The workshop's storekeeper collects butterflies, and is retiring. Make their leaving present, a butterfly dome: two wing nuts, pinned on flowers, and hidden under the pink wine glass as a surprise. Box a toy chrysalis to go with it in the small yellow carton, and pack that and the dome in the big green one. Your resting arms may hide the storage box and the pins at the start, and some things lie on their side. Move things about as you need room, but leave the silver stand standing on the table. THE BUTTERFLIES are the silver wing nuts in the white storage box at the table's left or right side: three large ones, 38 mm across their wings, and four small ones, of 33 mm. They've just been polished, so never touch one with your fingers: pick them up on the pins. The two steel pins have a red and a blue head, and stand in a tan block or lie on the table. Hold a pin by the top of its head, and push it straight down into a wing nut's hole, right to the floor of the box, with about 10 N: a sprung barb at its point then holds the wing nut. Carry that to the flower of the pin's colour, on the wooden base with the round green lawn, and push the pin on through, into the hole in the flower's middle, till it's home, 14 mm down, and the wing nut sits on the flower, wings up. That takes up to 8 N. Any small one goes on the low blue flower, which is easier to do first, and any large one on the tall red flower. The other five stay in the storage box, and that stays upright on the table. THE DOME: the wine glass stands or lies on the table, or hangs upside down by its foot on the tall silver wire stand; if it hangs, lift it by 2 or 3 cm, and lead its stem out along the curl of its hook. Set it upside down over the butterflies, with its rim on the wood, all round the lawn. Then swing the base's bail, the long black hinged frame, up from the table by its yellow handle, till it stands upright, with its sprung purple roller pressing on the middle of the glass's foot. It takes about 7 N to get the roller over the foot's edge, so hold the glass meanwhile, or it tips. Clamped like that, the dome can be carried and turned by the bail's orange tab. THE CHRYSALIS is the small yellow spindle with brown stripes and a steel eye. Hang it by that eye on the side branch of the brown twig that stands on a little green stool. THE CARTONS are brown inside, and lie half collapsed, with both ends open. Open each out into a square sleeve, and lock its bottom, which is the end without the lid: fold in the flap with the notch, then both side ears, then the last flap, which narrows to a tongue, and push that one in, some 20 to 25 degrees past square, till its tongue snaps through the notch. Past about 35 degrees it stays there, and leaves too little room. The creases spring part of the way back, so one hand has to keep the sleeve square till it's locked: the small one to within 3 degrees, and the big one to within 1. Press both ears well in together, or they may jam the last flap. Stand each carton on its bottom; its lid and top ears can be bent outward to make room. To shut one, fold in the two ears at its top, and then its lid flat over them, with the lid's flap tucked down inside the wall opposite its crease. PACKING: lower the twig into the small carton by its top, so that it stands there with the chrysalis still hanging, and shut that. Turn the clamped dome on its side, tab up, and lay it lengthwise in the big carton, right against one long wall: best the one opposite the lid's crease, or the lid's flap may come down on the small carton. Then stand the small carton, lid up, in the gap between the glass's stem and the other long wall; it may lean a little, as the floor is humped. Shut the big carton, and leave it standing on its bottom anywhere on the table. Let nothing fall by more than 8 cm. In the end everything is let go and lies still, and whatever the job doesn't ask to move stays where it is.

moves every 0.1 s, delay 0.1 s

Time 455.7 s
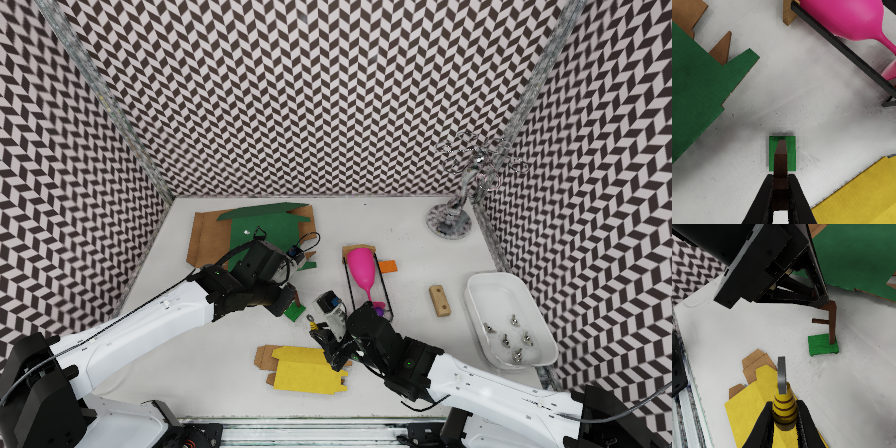C551 R485669308425551542560525576017 L471674333533586539578499437011

R493486504503499504500 L500500500500500500526
R493486504503499505500 L501498499500501499516
R493486504503500505500 L504494499
R493486504503500504500 L504493499
R493486504504500504500 L504493499
R493486504504500504500 L504493499
R493487504503499504500 L504493499
R493486504503499504500 L501486495
R493486504503500504500 L498478492
R485482496503497504500 L491464486503502496500
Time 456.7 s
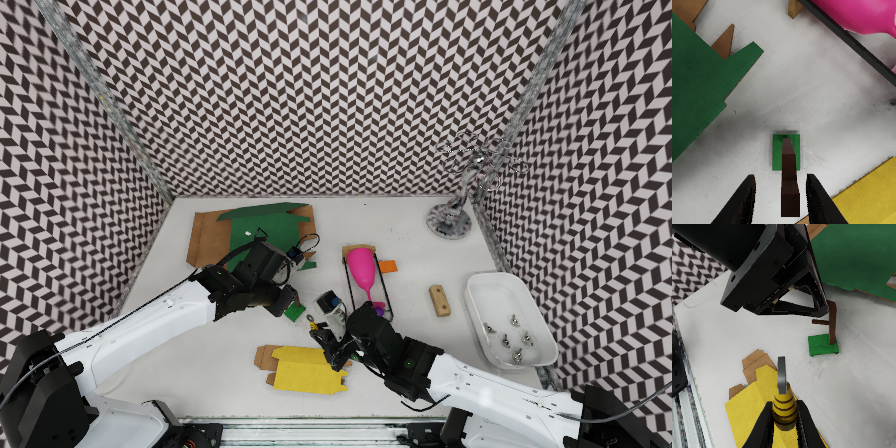C551 R485669308425551542560525576017 L469675333531587539579500438036

R477477489503494505500 L485451482504503494500
R456475483503489505500 L474452481512511485508
R440476483503488505500 L466462480519519477508
R439495503503493504500 L459492477523526473511
R446511523503499505500 L465510477526531471507
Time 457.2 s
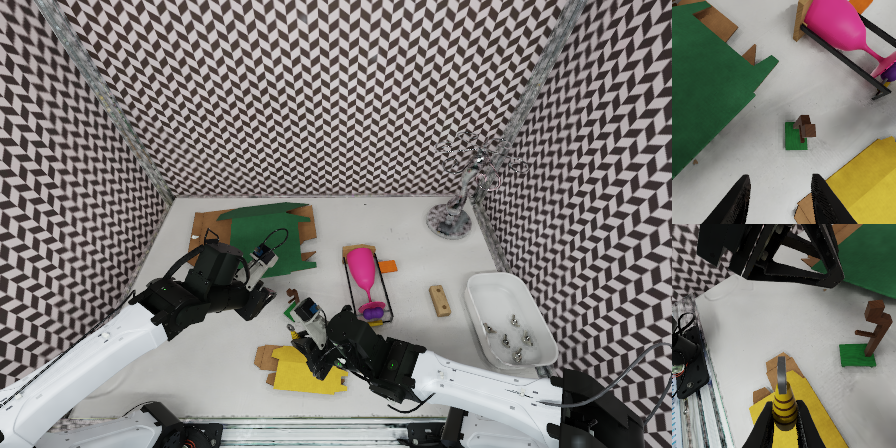C551 R471668301420552531549525584017 L453665328546574549576495435046

R465525541504506506500 L478523481528534471500
R477528551505510508500 L488526484530536471500
R487518551506510510500 L500521488531534474500
R492513547507510511500 L506514491532531477500
R494504535507507511500 L510503495530526482500
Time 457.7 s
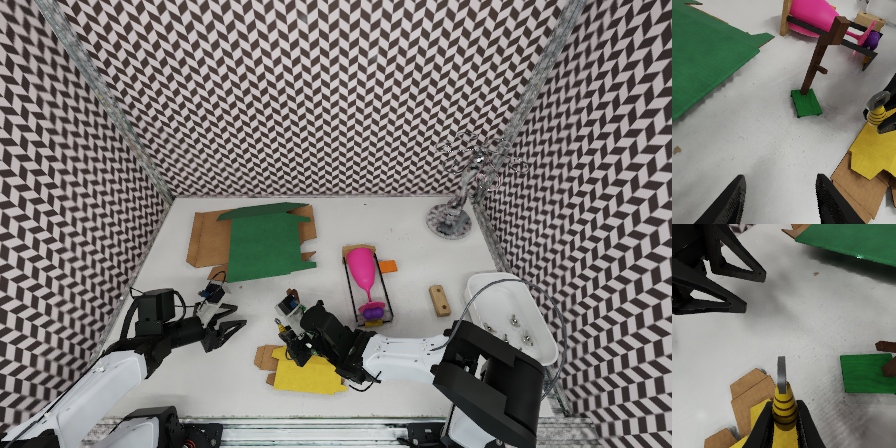C551 R465688316426555538558525578017 L439688321576548544557484419050

R495501526506505510500 L509494498528520486500
R495494517505503508500 L508483502525515491500
R494489512505502507500 L507482500519511494500
R493488507504501506500 L507483498513508495500
R494490506503500505500 L506487497508506496500
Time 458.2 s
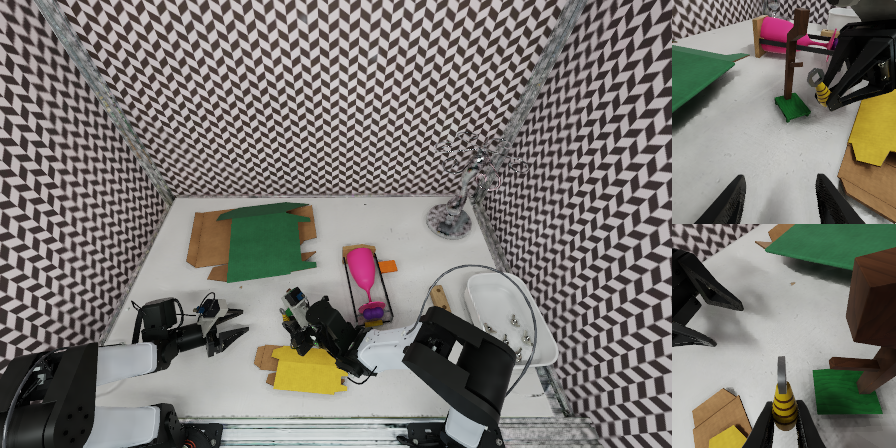C551 R466690321425550543560525576017 L440689322585531542545498410050

R495493505503500504500 L505491496504505496500
R496494505503500503500 L505492495503505496500
R496494505503501503500 L505493495502505496500
R496495505502501503500 L505493495502505496500
R496495504502500503500 L504493495501504496500
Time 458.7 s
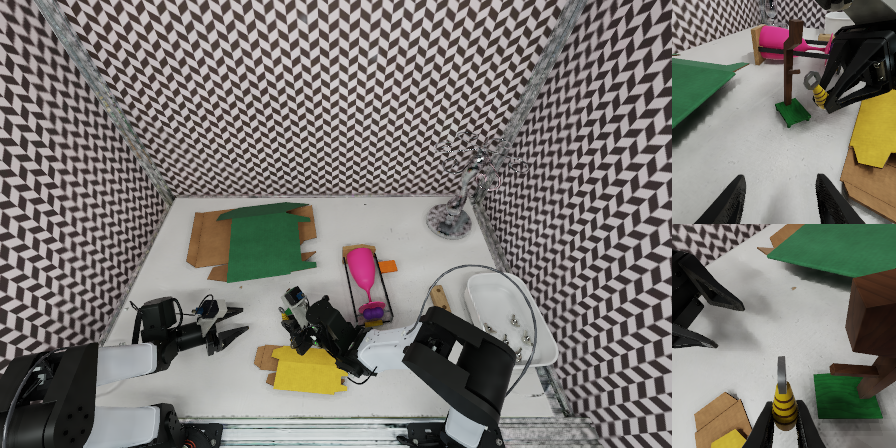C551 R465690321425550543560525576017 L441688322586530542544500410050

R496495504502500503500 L504493495501504496500
R496495504502500503500 L504494495501504496500
R496494504502501503500 L505494495501504496500
R496495504502501503500 L505494495501504496500
R496495504502500503500 L505494495501504496500
R497495505502500503500 L505494495500504496500
R496495505502500503500 L505494495500504496500
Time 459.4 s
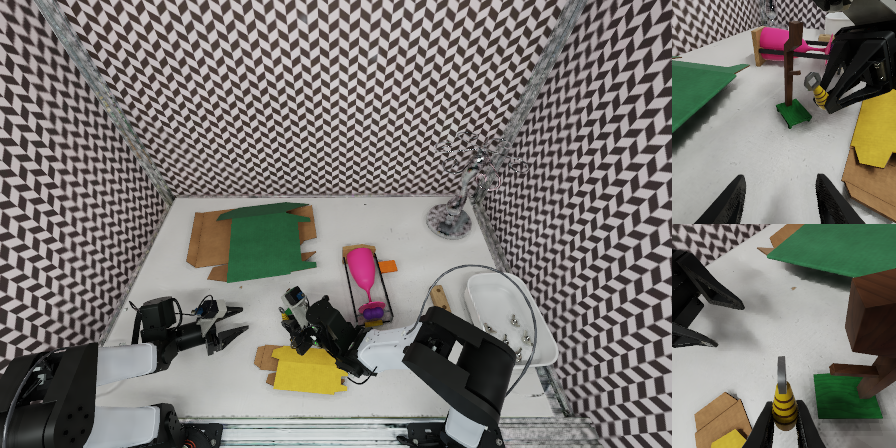C551 R465690321425550543560525576017 L440688322586530542544502410050

R496495504502500503500 L505495494500504496500
R496495505502501503500 L505495494500504496500
R496495505503501503500 L505495494500504496500
R496495504502501503500 L505495494500504496500
R496495504502500503500 L505494495500504496500
R497495504502500503500 L504495495500504496500
R497495504502500503500 L503497496499503497500
R496495504502500503500 L502498497499502498500
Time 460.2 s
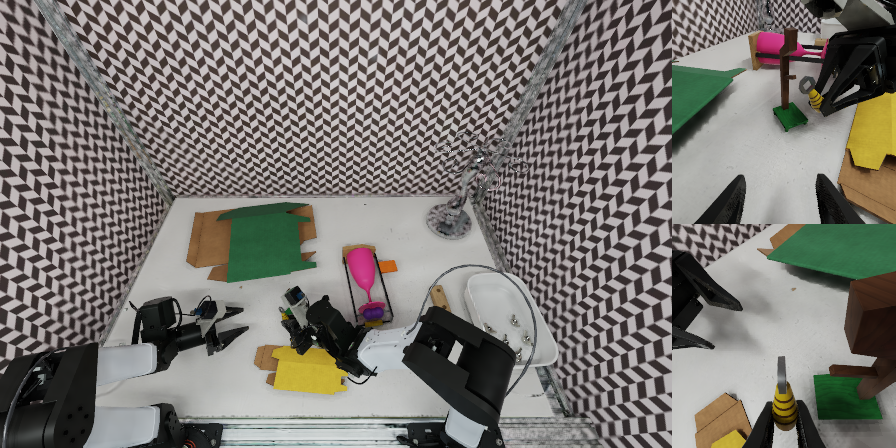C551 R465690321424549543560525576017 L441687322587528541542501409050

R496495504502500503500 L502498498
R496495504502501503500 L502499498
R499496507501501503500 L502499498
R501497508500501503500 L502498498
R502497509500501503500 L502498498
R503499509499502502500 L502499498
R502499507498501502500 L502499498
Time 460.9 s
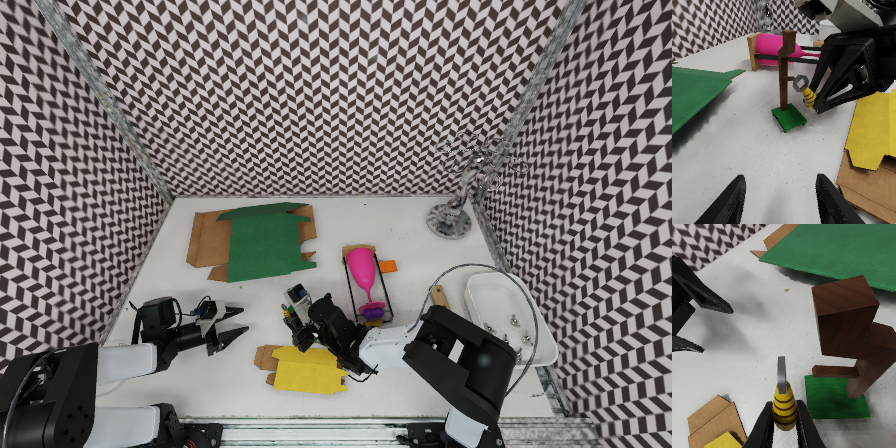C551 R467690324425550545562525575017 L441687322587527540542501409050

R502500506497500502500 L502499498
R501500505498500502500 L502499498
R499498503 L502498498
R497498501 L502499498
R496498500 L501499498
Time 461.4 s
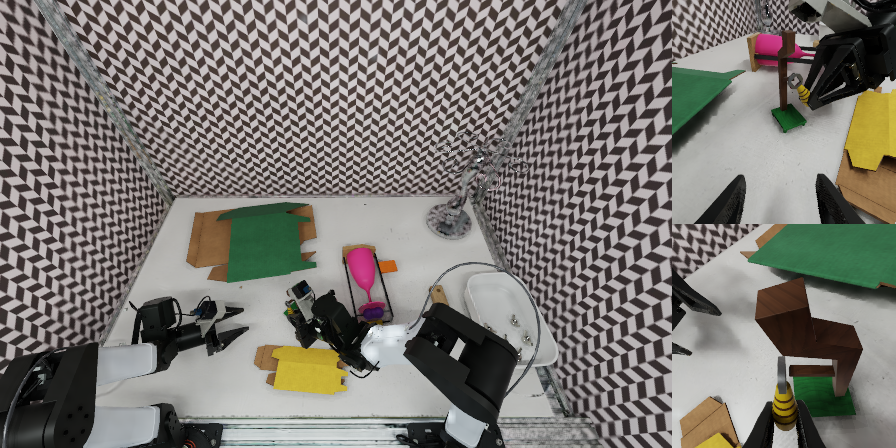C551 R468690325426550545563527573017 L441687321588527540541501409050

R497498500
R497498501
R497498501
R497498501
R497498501
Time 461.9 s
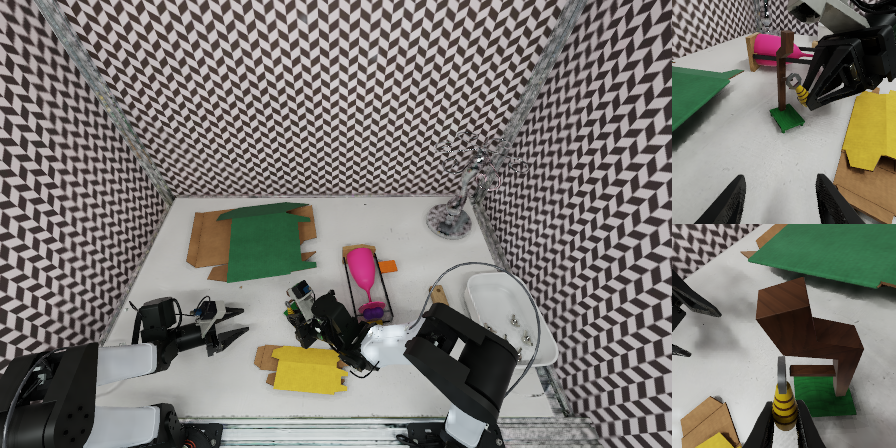C551 R468690325426550545563528573017 L441687321588527539541499409050

R497498501
R497498501 L500498501
R497498501 L500498502
R497497501 L500498502
R497496502 L500498502
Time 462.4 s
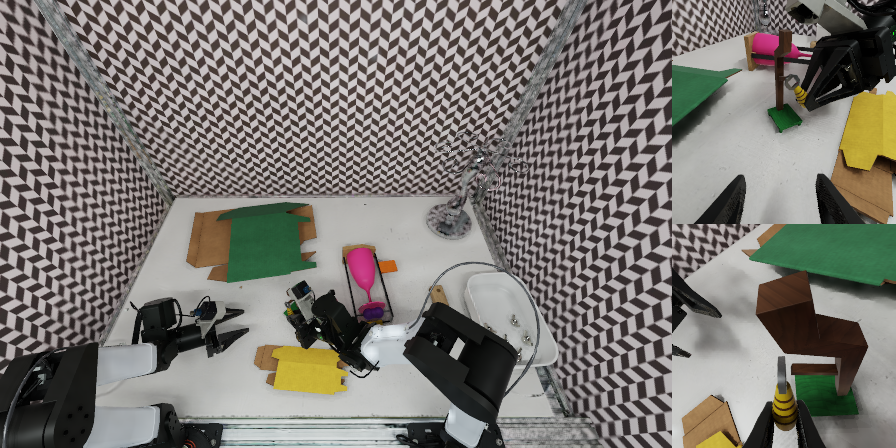C551 R468691325426551544562528573017 L442687320588527539541498409050

R497496502 L500498502
R497496502 L500498502
R497497502 L500498502
R497497502 L500498502
R497497502 L500498502
R497496502 L500498502
R497495502 L500498502
R498495502 L499498502
R498496502 L499498502
R498496502 L499498502
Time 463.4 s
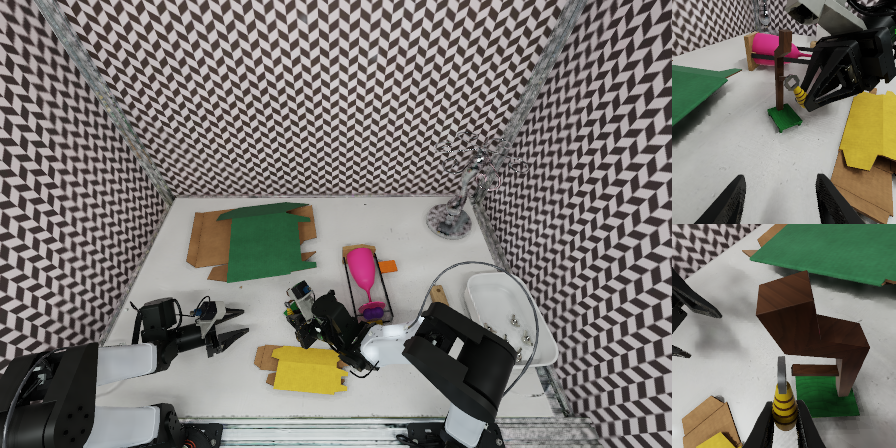C551 R468691325425550544562528573017 L442687320588527539541498409050

R498497501 L500498502
R498495502 L500498502
R498494502 L500498502
R498494502 L500498502
R498494502 L500498502
R498496501 L500498502
R499497501 L499498502
R499497501 L499498502
R499497501 L499498502
R499497501 L500498502
R499497501 L500498502
R499497501 L500498502
R499498501 L500498502
R499498501 L500498502
R499497501 L499498502
R499498501 L499498503
R499498501 L499498502
R499498501 L500498502
R499498501 L500498502
R499498501 L500498502
R499498501 L499498502
R499498501 L499498502
R499498501 L500498502
R499498501 L500498502
L500498502
L499498502
L499498502
L499498502
L500498502
L500498502
L500498502
L500498502
R502500502 L500498502
R503500503 L499498502
R504500505 L499498503
R504500504 L499498502
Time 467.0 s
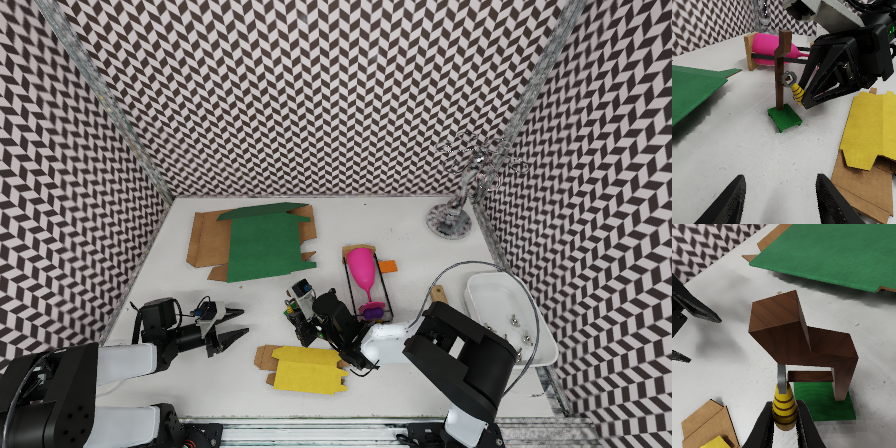C551 R469690327425549545562529573017 L442687320588527539541498409050

R503500504 L500498502
R503500503 L500498502
R503501503 L500498502
R503502502 L499498502
R502504502 L499498502
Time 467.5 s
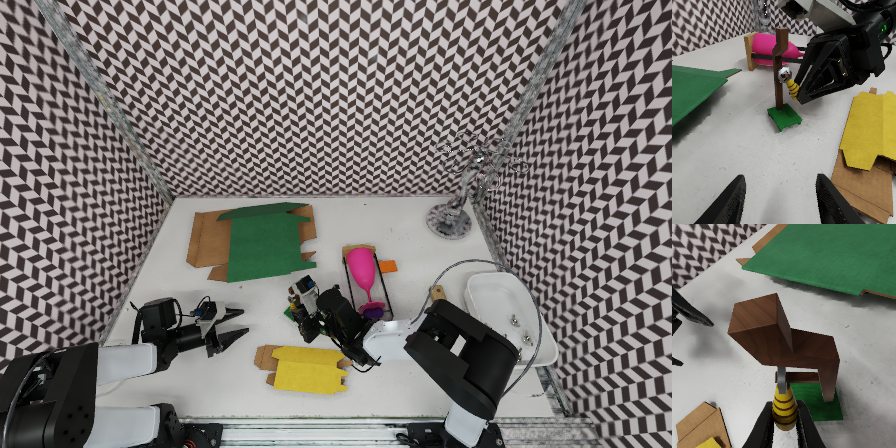C551 R470690329425549545563530572017 L442687320588527539541498409050

R502506501 L500498502
R501508501 L500498502
R502509501 L500498502
R502508500 L499498502
R502506499 L499498502
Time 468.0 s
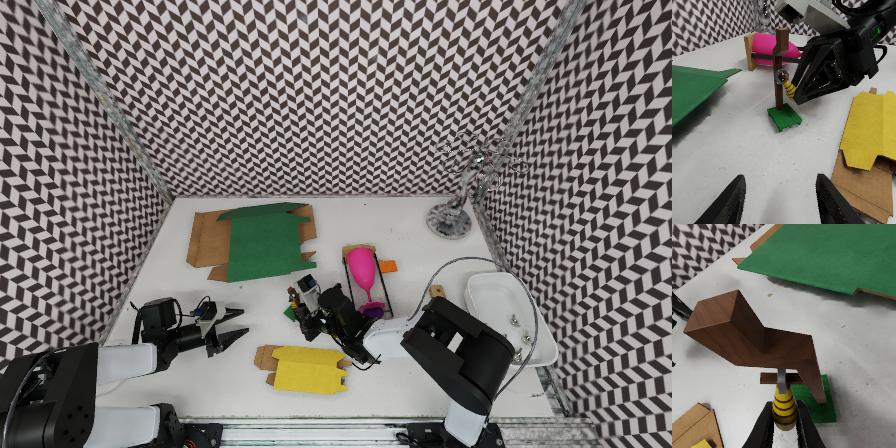C551 R471691330425549545562530572017 L442687320588527539541498409050

R501504498 L500498502
R501504498 L500498502
R501505498 L500498502
R501505497 L499498502
R501505497 L500498502
R501505497 L499498502
R501505498 L500498502
R501505498 L499498502
R501505497 L500498502
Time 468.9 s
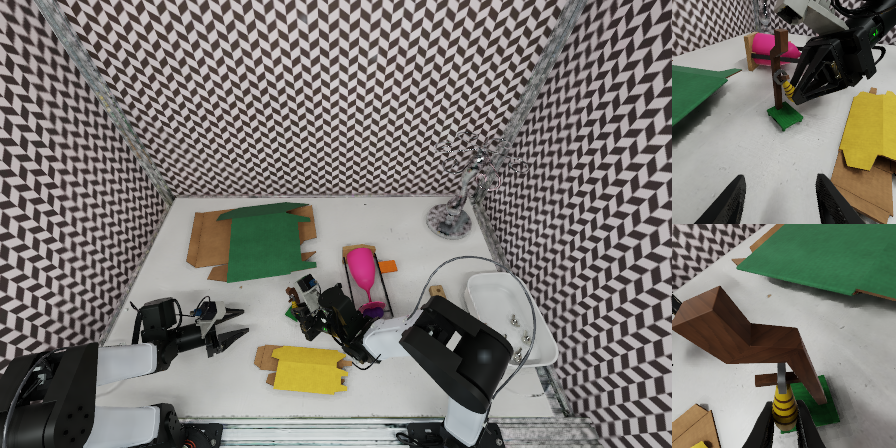C551 R470691330425548545562530572017 L442687320588527539541498409050

R502504497 L500498502
R502504497 L500498502
R502505497 L499498502
R502504497 L499498502
R502504497 L500498502
R502504497 L500498502
R502505497 L500498502
R502504497 L499498502
R502505497 L499498502
R502504497 L500498502
R502504497 L500498502
R502504497 L500498502
R502504497 L499498502
R502505497 L499498502
R500502497 L507491496502504506510
R497500497500500500500 L514484490502507512510
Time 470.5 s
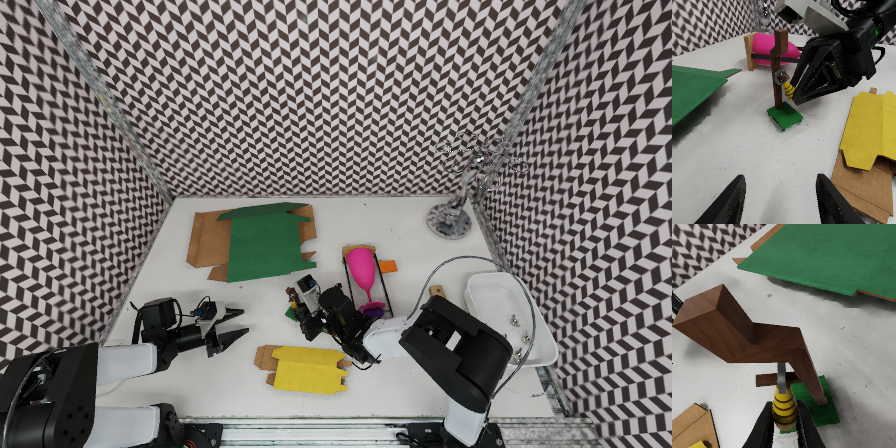C551 R470691330425548545562529573017 L442687320588527538540498409052

R497500498500500500514 L530479478503511520520
R499500499500500500510 L540485466500512526515
R499500499500500500505 L546500456496510529521
L544511457494506531513
R509494493 L540521462494502532513
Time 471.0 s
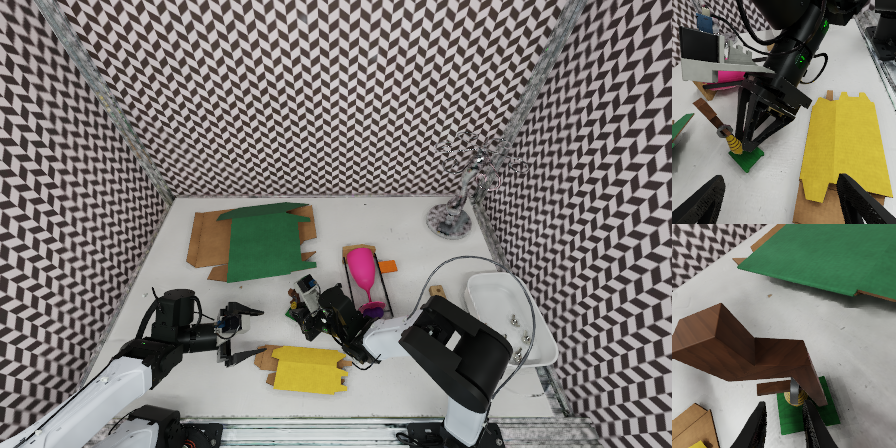C551 R470691330425548545562529573027 L462675304588545517510517402086

R520487487 L538524469496499533506
R529481481 L531527481500497532500
R531473479 L526527490503496530500
R524472484502494496500 L515525502505495525500
R518477487503488490500 L508522506506495520500
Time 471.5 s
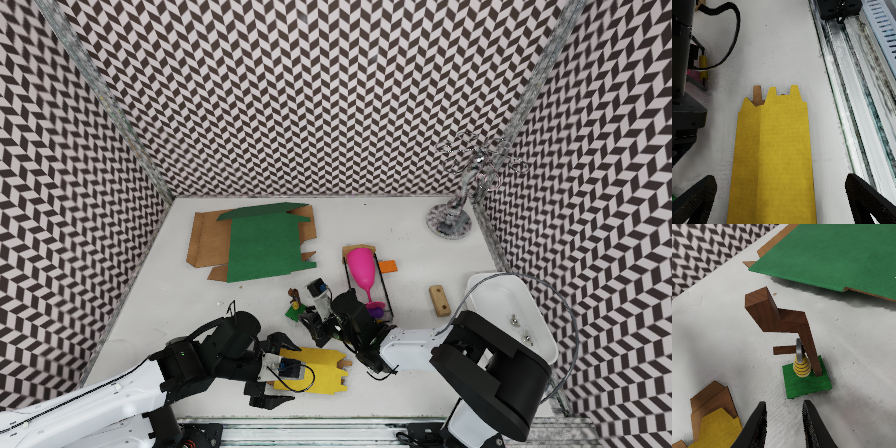C551 R478683324423546545560528574027 L478685287566575502488513402091

R521477483505476483500 L502510511507494512500
R526474477508465478500 L501504512506494507500
R537480464510456481500 L500500512505495503500
R546491451510449484500 L500498511504495502500
R553517439508452490504 L501498510503496501500
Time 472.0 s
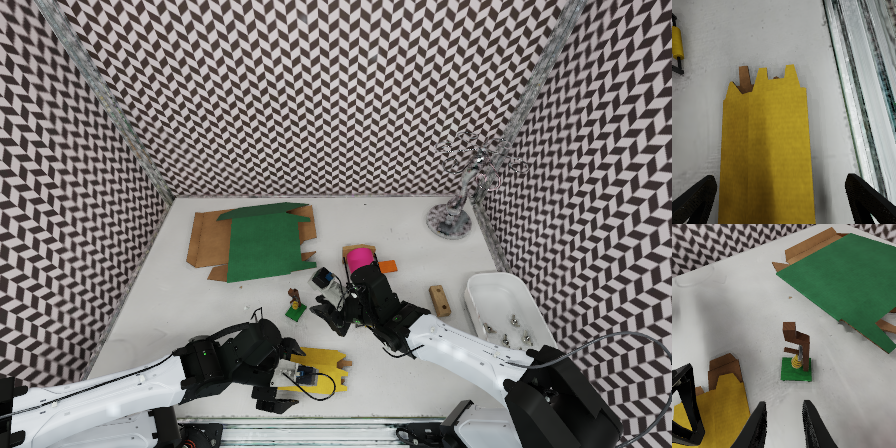C551 R489670322420554527535505593027 L478688288559580505488515402091

R555530433506456498500 L501498510503496501500
R549540434503472502500 L501498509503496501500
R544545438500486503500 L502498509503496501500
R531543452500495503500 L502498509503496501500
R521538468501499504500 L501497509503496501500
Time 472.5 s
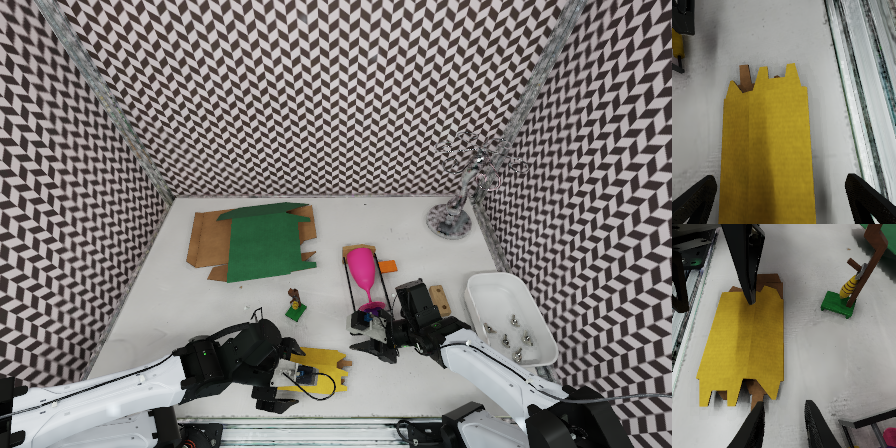C551 R510687301419558506508501600030 L478688288559581505488515402091

R511528485502500504500 L501497509503496501500
R506520492502500504500 L501497509503496501500
R501508497502499504500 L502497509503497501500
R499501497501499503500 L502497509503497500500
R498498496499498503500 L502498508503497500500
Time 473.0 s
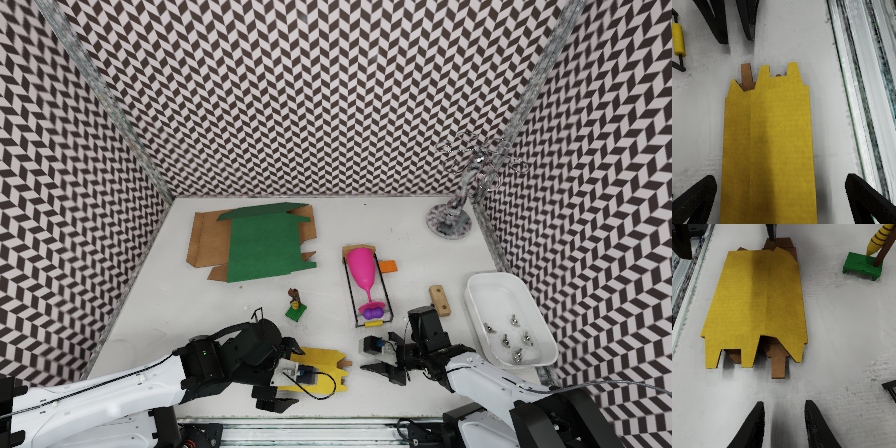C551 R513696299418556510511498599030 L478688289559581506489516402091

R499499493497498502500 L501499507502497500500
R499500492496498502500 L501499506502497500500
R500500492496499502500 L501499506502497500500
R500500492496499502500 L501499506502498500500
R500500491496499501500 L501499506502498500500
